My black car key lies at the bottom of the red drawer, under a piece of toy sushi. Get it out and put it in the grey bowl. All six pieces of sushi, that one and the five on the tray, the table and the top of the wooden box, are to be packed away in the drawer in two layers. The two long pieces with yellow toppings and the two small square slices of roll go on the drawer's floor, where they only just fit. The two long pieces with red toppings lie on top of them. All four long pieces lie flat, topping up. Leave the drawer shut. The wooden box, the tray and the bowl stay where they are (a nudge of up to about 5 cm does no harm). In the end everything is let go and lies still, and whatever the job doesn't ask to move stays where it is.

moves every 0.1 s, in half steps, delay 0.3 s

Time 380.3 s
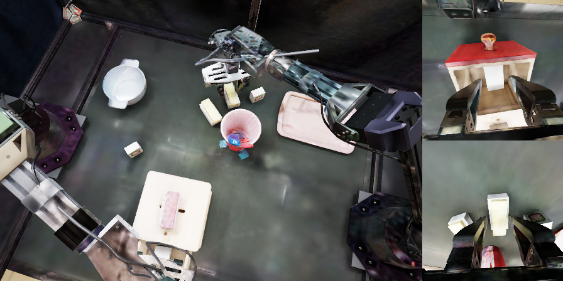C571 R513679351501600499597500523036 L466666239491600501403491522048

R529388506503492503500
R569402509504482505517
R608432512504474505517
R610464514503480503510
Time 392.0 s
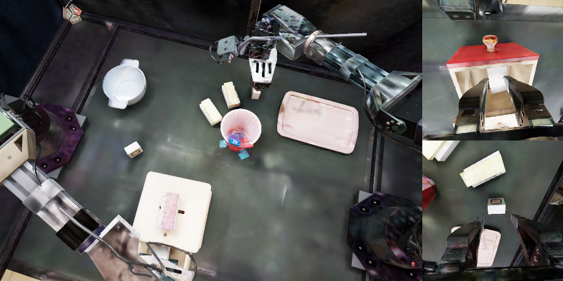C571 R530666355500600499510501599049 L466667239492600500403492522026

R383378457556458536500 L499494502
R392382452556460536500 L498480501
R397384440554462536500 L502464499
R396388428552460535500 L505450494
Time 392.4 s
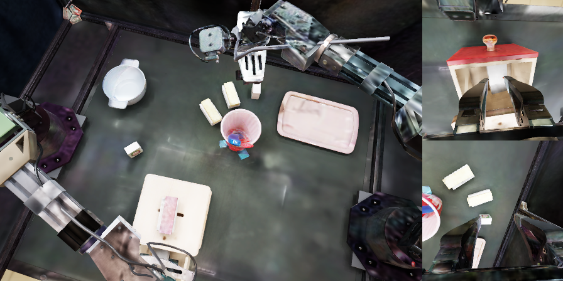C571 R512645354478594528492470595058 L466668239491600500403492522025

R399396411547458534500 L506438492
R403404401545458535500 L508428491
R410418391543458533500 L508418491494500495500
R414430381541456532500 L510412491494500493500
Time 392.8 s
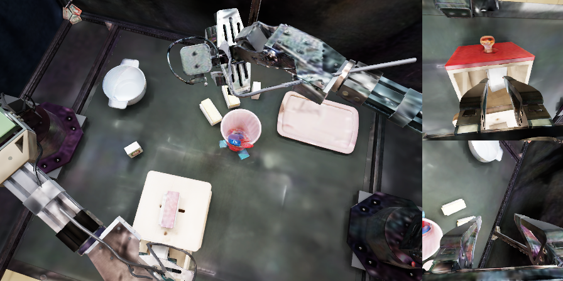C571 R494626344452574547480439577058 L465665240489599503403489522024

R427450386533460528500 L510404491492500494500
R438462393526464526500 L510402491492500494500
R447478397523468522500 L502404491491506492500
R453484395521470521500 L495408489491514492500
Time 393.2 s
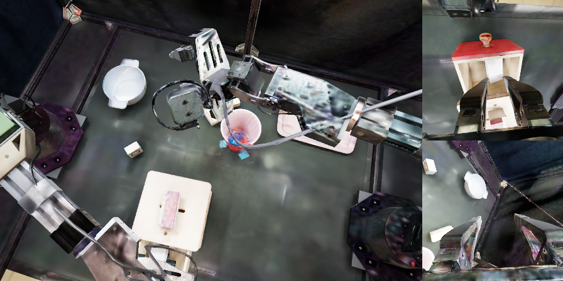C571 R478613327428550547477418552058 L466657240488599504403487522024

R458492389518468520500 L477416486491536490500
R459498387516468518500 L461424482488556489500
R465506387515468516500 L446428478486572489500
R469512386515468516500 L438434480489580491500
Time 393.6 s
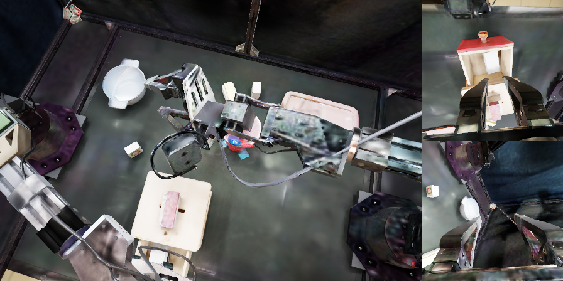C571 R469610310414534538479408534058 L465647240488599504405487527024

R473530372515466516500 L435438484489584491500
R475540357515462516500 L435440485489584491500
R483556347513460515500 L438442487489576491500
R490566343512460513500 L443446490489570491500
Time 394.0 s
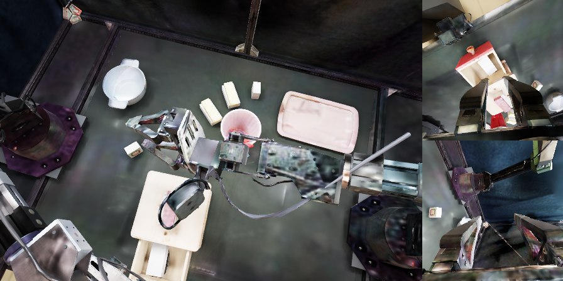C571 R463610292405522524483403520058 L457639237493600504426493567024

R503572345510460514500 L456456492492552494500
R511572345508460512500 L467464493494538493500
R523568356505462511500 L480474497494520495500
R529564369503464510500 L490478501495508497500
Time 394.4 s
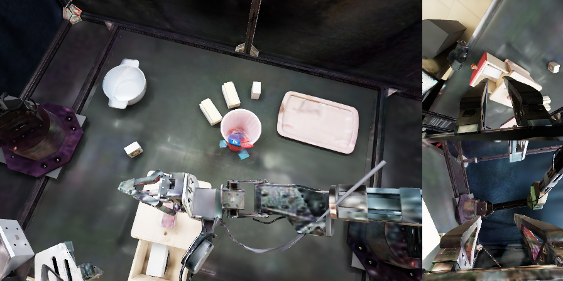C571 R461618267401510504490401506058 L448632235498600501465498594024

R527552400502472506500 L494482502
R524542426501480502500 L496482501
R516530456500488500500 L496482501
R509520474498494499500 L496482501
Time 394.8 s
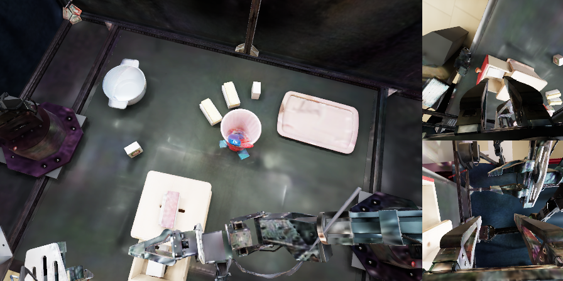C571 R464627245402503483497400500058 L445631235500600500476500597024

R506516486 L498486501
R505516488 L498492499
R506516486 L499496498
R506516486
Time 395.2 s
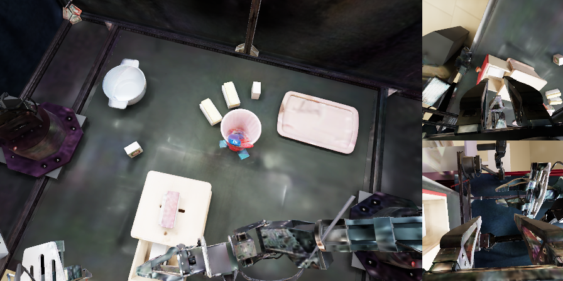C571 R466629239403501477499400499058 L445629235500600499476501597024

R503510489
R502508493
R501506498
hold
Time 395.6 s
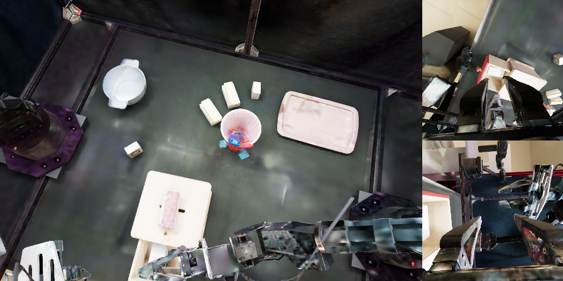C571 R466631238403502477498400499058 L445629235500600499476501597024

hold
hold
R516500504 L509506502500490500525
R533498507 L516514504499478502525
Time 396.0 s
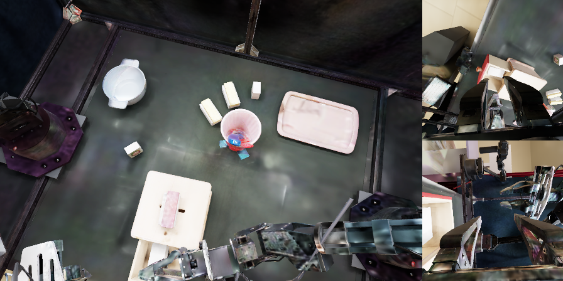C571 R467632237403502476498400500058 L445629235500600499476501597024

R563492517 L532530511497456503514
R587484527 L547546518495440506500
R609484537 L560564526495426510500
R622488542 L564572527495420512500
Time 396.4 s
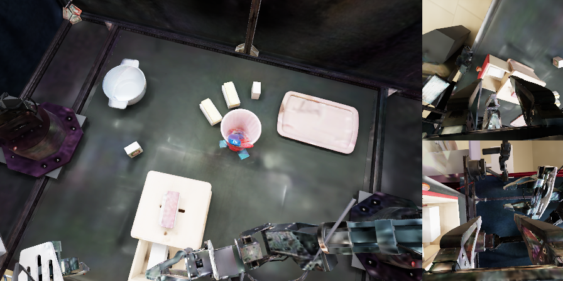C571 R471634237403504475496400500058 L445629234501600497469503595047

R617490539 L564576527496416514500
R606494534 L562578528496416514500
R579496527 L558574527495424512500
R556498521 L553568524497430511500
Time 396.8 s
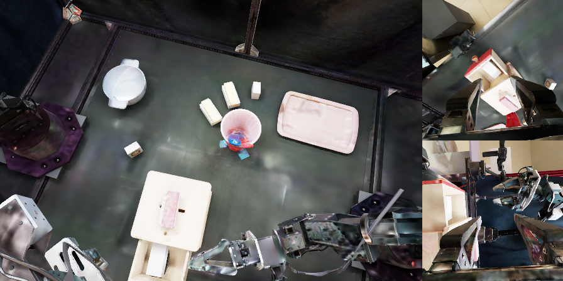C571 R489632241403503475497400501058 L454636237499600491431506572048

R531500514 L539556520498448509500
R513500509 L528546517500462508500
R504502507 L516532512502478506500
R502504508 L507526510501488504500
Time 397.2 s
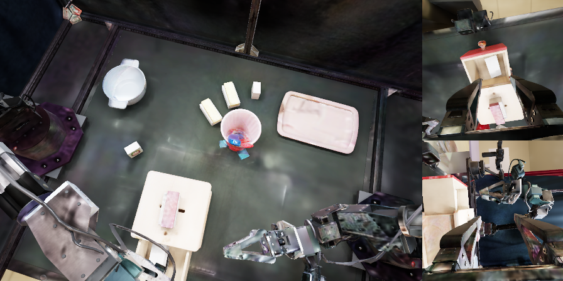C571 R502631245403502475498400500058 L463645239499599485406504535048

R502502508 L502520508501494504500
R502502508 L503520510503496503500
R500502506 L503516510503496503500
R500502506 L503516510503496503500
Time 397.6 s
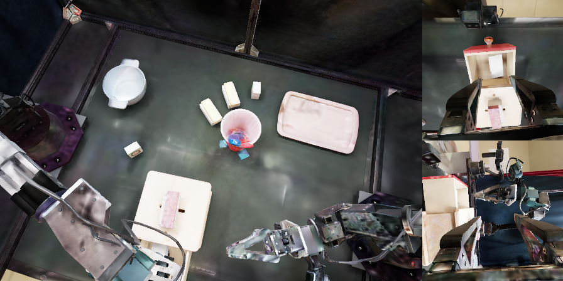C571 R503631245403502475498400500058 L465648240499599484403503524048

L503514510
L502510508
L501506502
hold
